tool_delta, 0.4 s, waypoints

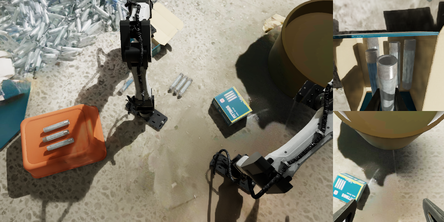R 483 675 267, 30 87 40, 82 -2 -57, 94. L -107 919 669, -6 100 8, 74 -1 67, 20. Camera 983, 0 95 33, 100 0 0

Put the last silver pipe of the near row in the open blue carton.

R500500500 L496504528506492495489
